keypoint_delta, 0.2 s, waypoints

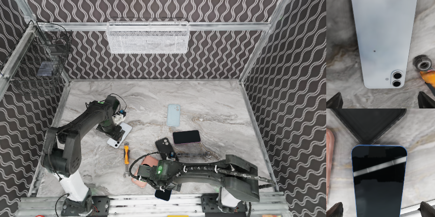R 38 882 198, 9 98 18, 96 -4 -27, 88. L -237 875 412, 0 100 -1, 87 0 -49, 89. Camera 935, 2 83 55, 100 -2 0

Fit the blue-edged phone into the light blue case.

R498494493495497507503499503 L500500500496500502504500497
